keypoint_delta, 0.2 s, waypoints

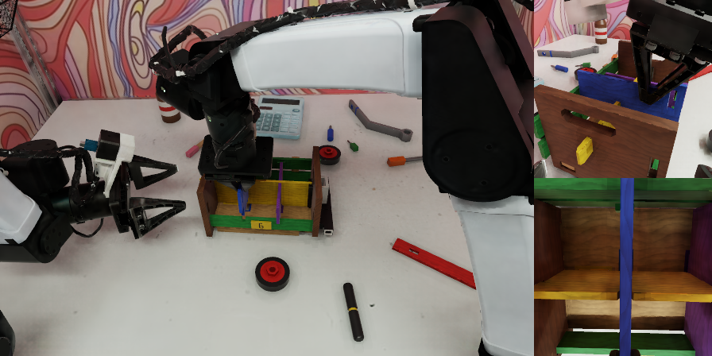R -50 395 412, 2 97 25, 100 0 -9, 5. L -163 390 406, 95 7 30, 30 0 -95, 87. Camera 495, -2 68 74, 100 3 0

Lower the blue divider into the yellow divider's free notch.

R499512498506499500497499501 L500500500502499496499500505
